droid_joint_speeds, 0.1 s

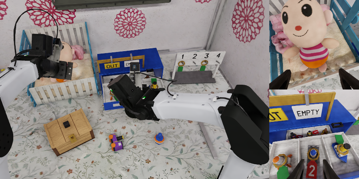R joints 45 98 65 -13 45 36, 387 -90 160, 85 -15 -50, -18 -98 0, 35. L joints -12 118 98 -29 -6 5, 544 197 155, 68 -5 -73, -22 -97 -14, 91. Camera -119 2 745, 65 -12 -76, -18 -98 0

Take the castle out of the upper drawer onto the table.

[-0.08, 0.14, 0.03, 0.13, -0.03, -0.05, 0.61, 0.00, 0.00, 0.00, 0.00, 0.00, 0.00, 0.00]
